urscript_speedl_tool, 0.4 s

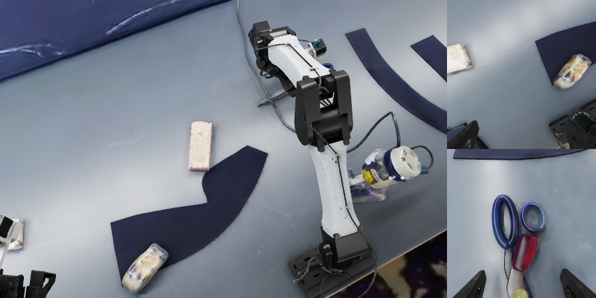R 236 761 548, 68 70 20, 30 -2 -95, 81. L -347 578 2, 3 95 30, 100 -1 -8, 94. Camera 801, 0 92 39, 100 0 0

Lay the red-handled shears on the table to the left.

speedl(in_tool([-0.010, 0.000, 0.028, 0.00, 0.00, 0.00]), a=5) # right
rq_move(38) # right
speedl(in_tool([0.000, 0.000, 0.000, 0.00, 0.00, 0.00]), a=5) # left
rq_move(1) # left
